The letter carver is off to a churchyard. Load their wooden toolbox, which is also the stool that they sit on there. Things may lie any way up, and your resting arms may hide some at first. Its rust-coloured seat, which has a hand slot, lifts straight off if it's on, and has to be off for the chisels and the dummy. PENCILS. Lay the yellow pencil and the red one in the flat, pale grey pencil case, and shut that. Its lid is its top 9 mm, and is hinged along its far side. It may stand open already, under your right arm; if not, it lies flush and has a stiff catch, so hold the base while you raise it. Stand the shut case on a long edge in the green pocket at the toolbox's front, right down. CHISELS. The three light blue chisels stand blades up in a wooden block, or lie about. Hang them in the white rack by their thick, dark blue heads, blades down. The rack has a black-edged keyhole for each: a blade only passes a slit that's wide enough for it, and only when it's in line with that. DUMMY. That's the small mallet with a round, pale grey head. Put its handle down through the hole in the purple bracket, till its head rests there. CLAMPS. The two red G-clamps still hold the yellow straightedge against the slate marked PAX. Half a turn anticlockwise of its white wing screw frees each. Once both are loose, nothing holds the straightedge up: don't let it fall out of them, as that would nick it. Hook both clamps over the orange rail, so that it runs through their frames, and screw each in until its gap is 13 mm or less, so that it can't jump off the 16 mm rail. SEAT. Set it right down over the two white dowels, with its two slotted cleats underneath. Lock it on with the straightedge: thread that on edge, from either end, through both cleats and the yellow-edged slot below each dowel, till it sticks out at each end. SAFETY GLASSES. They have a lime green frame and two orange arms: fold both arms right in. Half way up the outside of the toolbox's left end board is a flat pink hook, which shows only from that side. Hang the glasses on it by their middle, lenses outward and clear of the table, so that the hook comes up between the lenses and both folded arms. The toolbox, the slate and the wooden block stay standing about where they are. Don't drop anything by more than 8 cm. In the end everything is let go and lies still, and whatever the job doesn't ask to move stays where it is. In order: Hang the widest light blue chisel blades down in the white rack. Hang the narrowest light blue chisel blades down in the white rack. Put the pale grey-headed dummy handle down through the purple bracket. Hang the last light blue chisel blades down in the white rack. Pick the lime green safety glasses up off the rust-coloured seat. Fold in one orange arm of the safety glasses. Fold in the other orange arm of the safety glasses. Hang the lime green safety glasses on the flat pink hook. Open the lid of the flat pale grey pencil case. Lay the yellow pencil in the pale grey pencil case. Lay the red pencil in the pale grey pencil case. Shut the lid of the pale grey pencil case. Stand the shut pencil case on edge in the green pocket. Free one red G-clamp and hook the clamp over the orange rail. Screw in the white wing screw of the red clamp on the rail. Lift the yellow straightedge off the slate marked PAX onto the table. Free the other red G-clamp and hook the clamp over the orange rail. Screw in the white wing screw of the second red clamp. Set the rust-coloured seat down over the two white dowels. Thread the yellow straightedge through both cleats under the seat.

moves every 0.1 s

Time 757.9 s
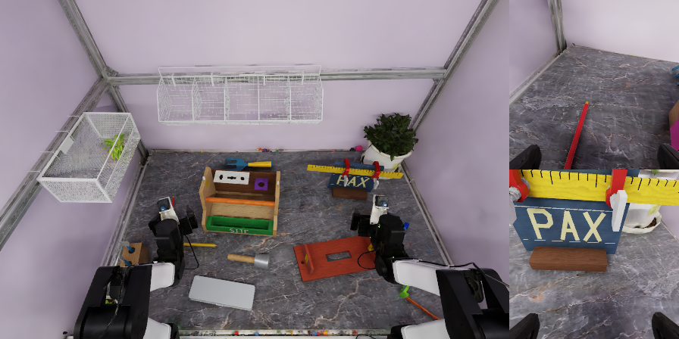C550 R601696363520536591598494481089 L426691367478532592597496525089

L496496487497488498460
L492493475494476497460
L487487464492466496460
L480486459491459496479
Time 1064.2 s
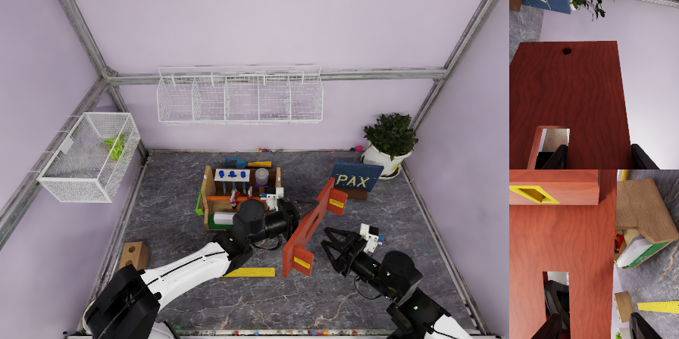C550 R545667327438519576504598479053 L536649339595502532496402519045

hold
hold
hold
L500502501
L500502501
hold
L500502500
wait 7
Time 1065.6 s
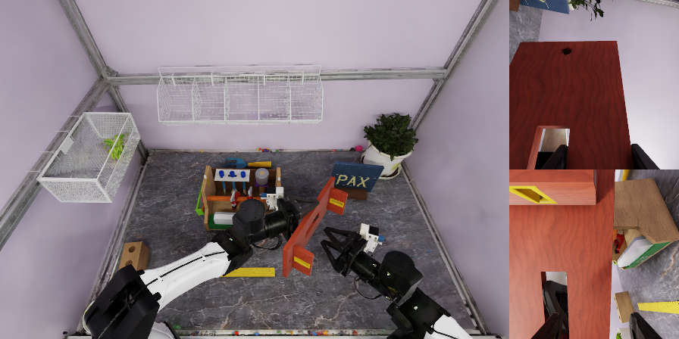C550 R545667327438518576503598479053 L536648339595502532496402518045

hold
R505505503504499496500 L495499500508502505490
R510510505508497492500 L490496500516504509490
R515514507512496488500 L486494500523507512490
R514513506514494486500 L484490497527509514490
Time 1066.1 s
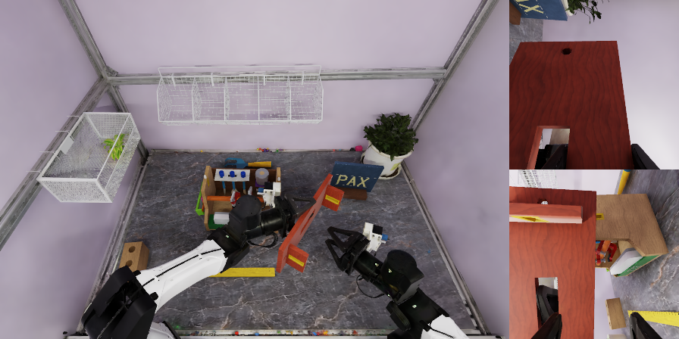C550 R550671329441519578511598484053 L533647341595504531502400505045

R510510503516492485500 L485489493529511514490
R507507503517491485500 L487491489530513515490
R506506502518491485500 L488495488529513516490
R505504503518491485500 L488498489529513517490
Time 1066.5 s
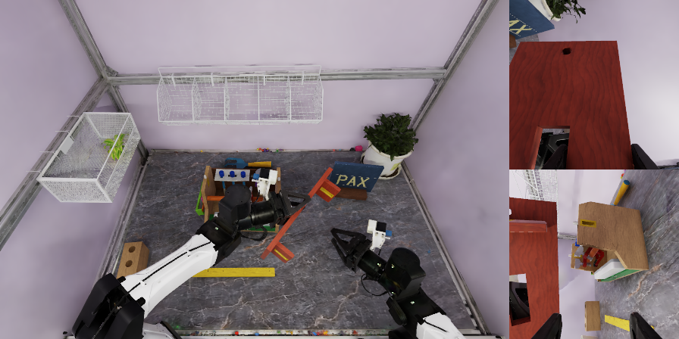C550 R555677332440519578526596496053 L528642342597507525513404476045

R503502502518492485500 L487500489529513517490
R502500502518492485500 L485501489529513518490
R501500502518492484500 L484502490529513518490
R502500503518493484500 L484503490529513517490
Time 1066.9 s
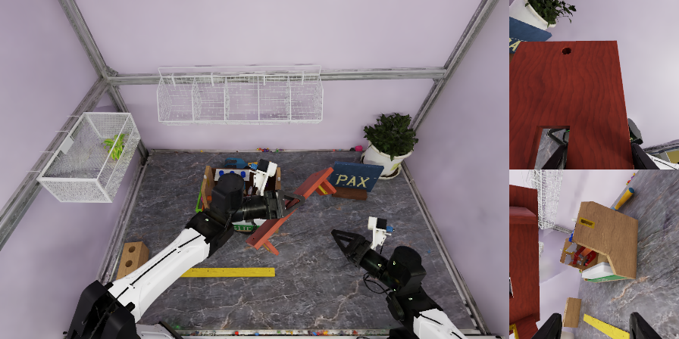C550 R557679334439518577540591511053 L524639343597514519522417448045

R500500503518493484500 L484505490528514517490
R500500503518493485500 L483508490528514517490
R499500503518493485500 L482509490528514517490
R500499503518494485500 L482510490528514517490
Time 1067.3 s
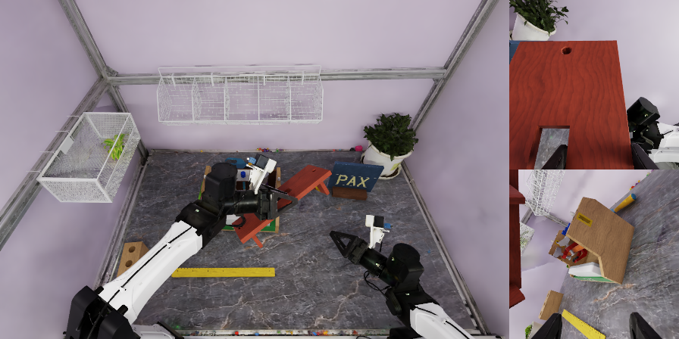C550 R558681336437518576553581525053 L518638345596523516527439425045

R499497503518494485500 L481511490527514517490
R500498504518494484500 L481511490527514517490
R500500504517494484500 L480513491527515517490
R500499505517494484500 L480515491527515517490
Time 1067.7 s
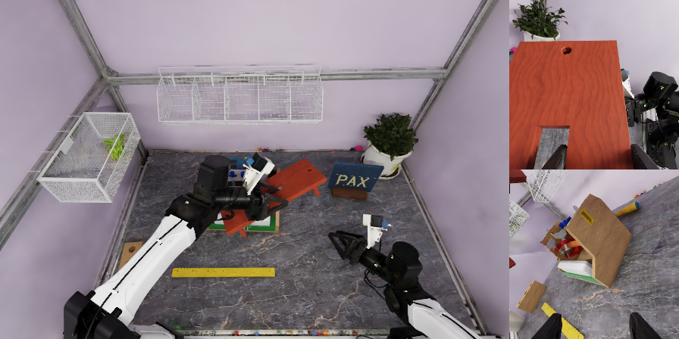C550 R559682338436517575563568538053 L512637346593532516527468409045

R500498505517494485500 L480517491526515517490
R500496505518494485500 L481519492525515517490
R500495506518495485500 L481519492525515517490
R500494506518494485500 L480519494525515517490
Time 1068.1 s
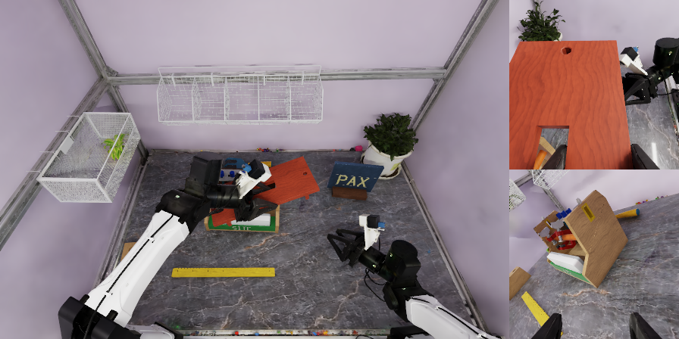C550 R560684339435517574570552550053 L507637347590540517519499402045

R500495507518494485500 L479520497524515517490
R501495508518494485500 L478521499524514518490
R500493508518494485500 L476523508522514518490
R500491509519494485500 L475527516520514518490
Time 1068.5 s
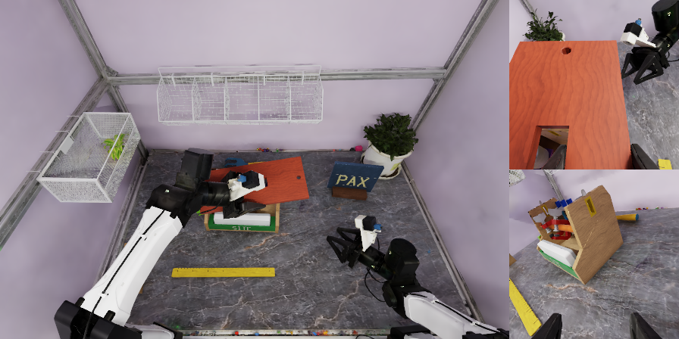C550 R561685341434517573573534559053 L500636349586547522508530405045

R499490510519494485500 L477530526510512515490
R500492510519495485500 L480531530501511512490
R500493509518495485500 L485529530492509507490
R501493509518495485500 L489527527487508504490
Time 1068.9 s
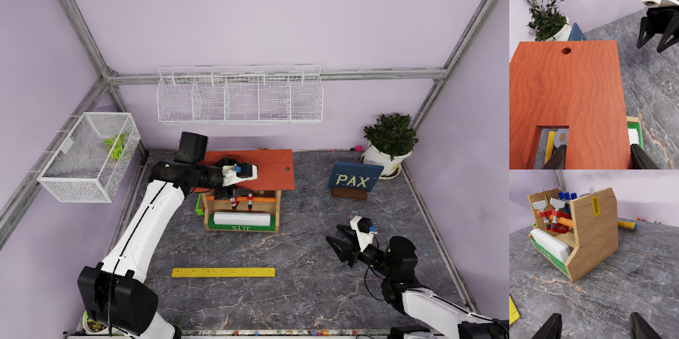C550 R561685343433517572574513566053 L494641365581555523499539408045

R500492508514496490500 L491525523483507501490
R500491507510497494500 L493522520481507499490
R499491505506498497500 L496519510481506497490
R499491505504498499500 L498517500482506496490
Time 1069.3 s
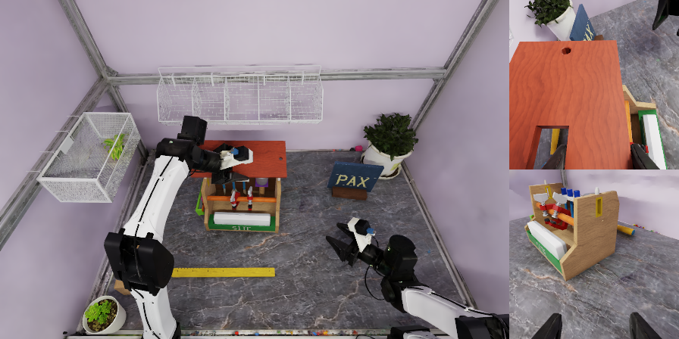C550 R561685344433516572573502568053 L491645378578559519498534406045

R500491504 L501514487483506496490
R500491504 L504510483486506495490
R500493504 L505509482487506495490
R499497502 L505510483488505495490
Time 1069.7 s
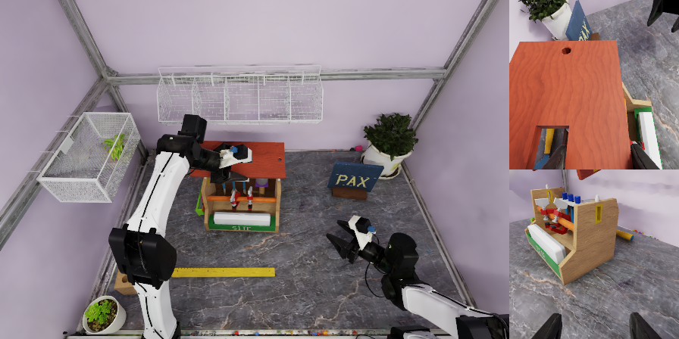C550 R561682345432514572573500569053 L490645378578560516496530405045

L505509485489505495490
R500502500 L505510486489505495490
R500503500 L504509487490504495490
R500502500 L503508490491503496490
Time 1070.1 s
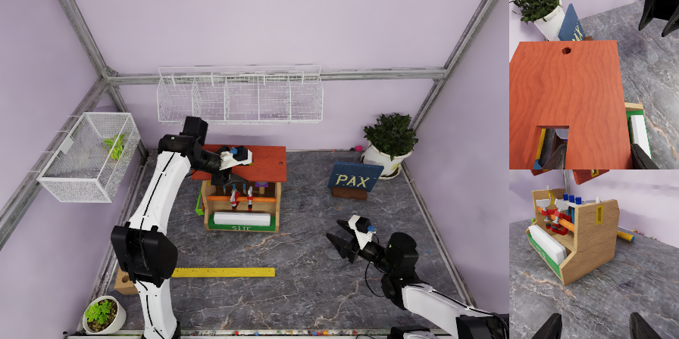C550 R561682345431514571572500569053 L491647376580559510494525403045

R500502500 L502503492494502497490
L501502494496501498490
L500502497
L500502499
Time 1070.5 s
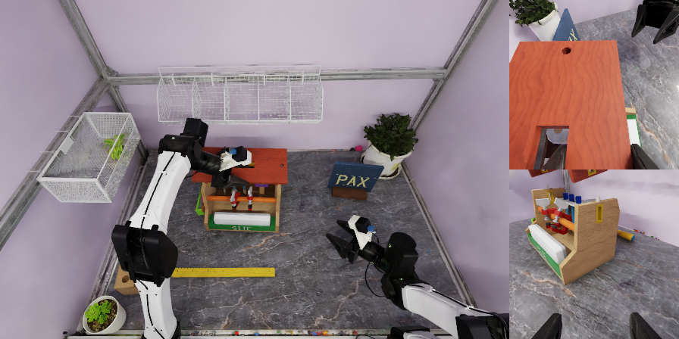C550 R561683345431514571572501569053 L492647374582557507493521403045

L499502500
L499502500
L499502500
L500502500
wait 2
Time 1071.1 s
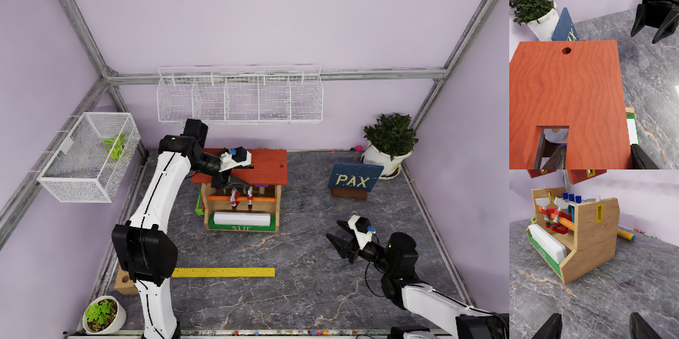C550 R561683345431514571572501569053 L492648374582558506493520402045

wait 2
L500504504
L499509506500500501490
L499512508499500501490
L499511508
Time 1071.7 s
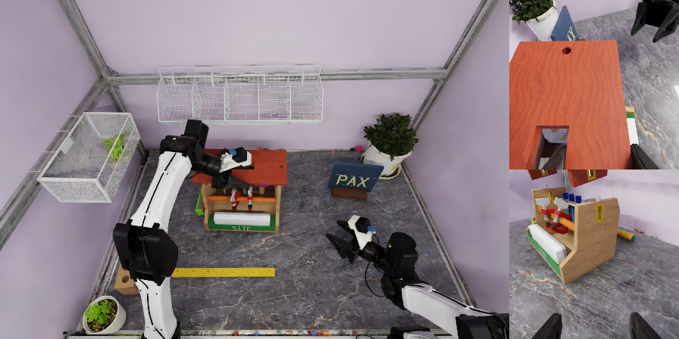C550 R561683345431514571572501569053 L492650375581558506493519402045

L499510508
L499507507
L498506507501500500490
L498508508
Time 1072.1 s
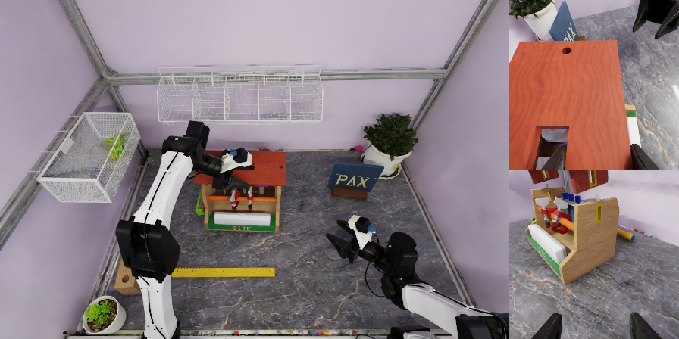C550 R561683345432514572572501569053 L492652376581558505493518402045

L498510508
L499508507
L500504505
L500502503
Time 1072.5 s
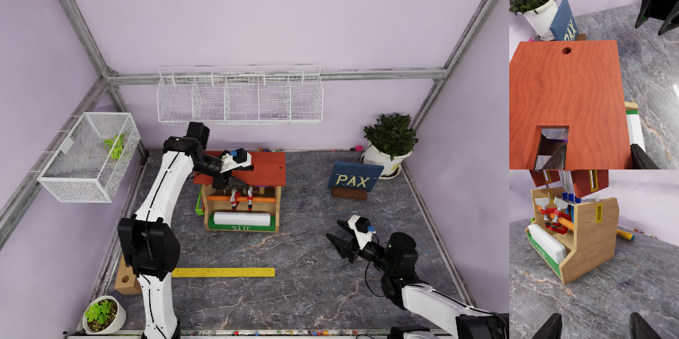C550 R561683345432514572572501569053 L491654377581558505494517402045

L500502502
L500502502
L500502502
L500501502
L500502502
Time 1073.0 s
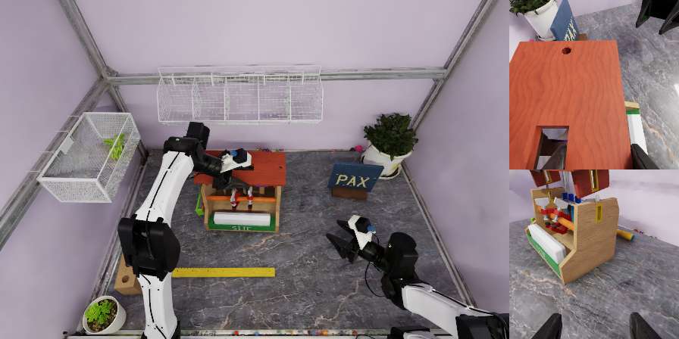C550 R561683345432514572572501569053 L491654378581558505493518402045

hold
hold
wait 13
L500503500498500500490
L500507501496500500490
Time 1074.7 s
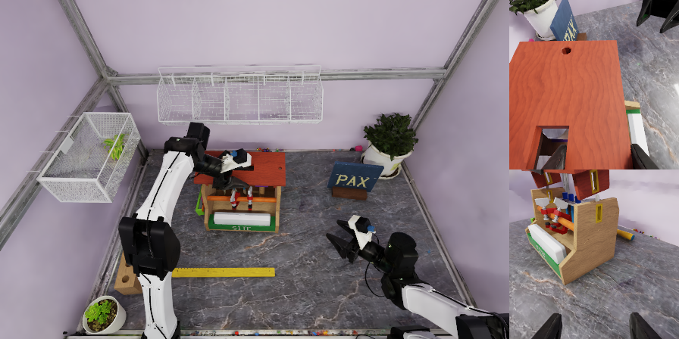C550 R561683345432514572572501569053 L491655378581558505493518402045

L500512501492500500490
L500515501490500500490
L500512500490500500490
L500509498491500500490
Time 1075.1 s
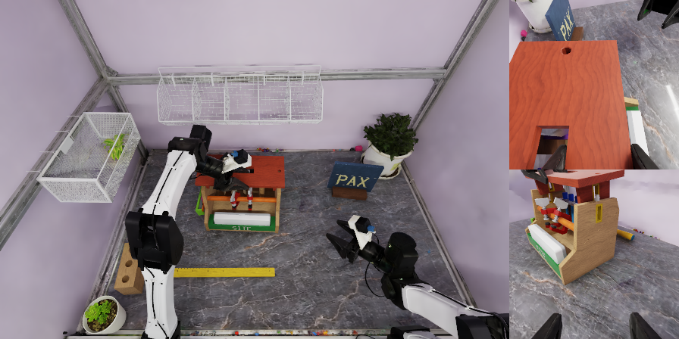C550 R561683345432514572572501569053 L491661380581559501494510401045

L501506497492500499490
L501505496493500499490
L501506496492500499490
L501506497492500500490
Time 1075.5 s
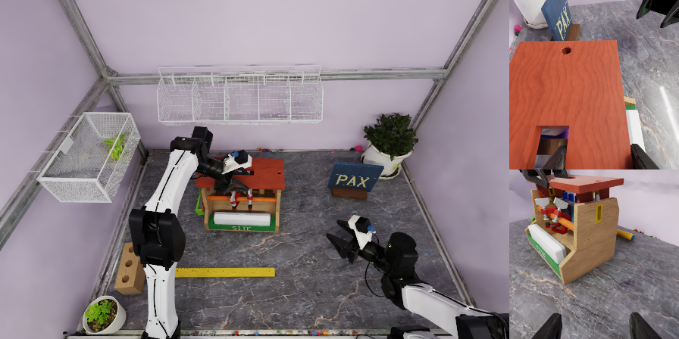C550 R561683345432514572572501569053 L491663380581559498493505400045

L500504497494500500490
L500501496495500500490
L500499495496500499490
L500499496497500499490
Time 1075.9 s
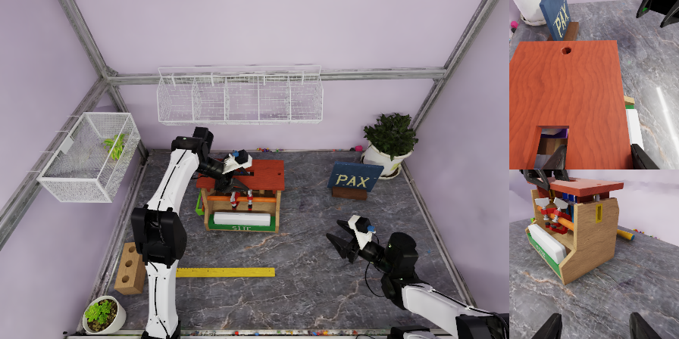C550 R561683345432514572572501569053 L491664380580559496493503400045

L500499496
L501499496
L501499496
L501500497
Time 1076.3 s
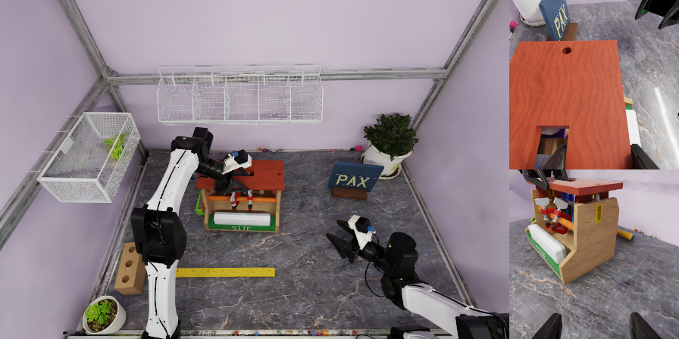C550 R561683345432514572572501569053 L491664380581559495494501400045

L501500498
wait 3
L502502499
L503504498500501501490
L503508498
L502510499
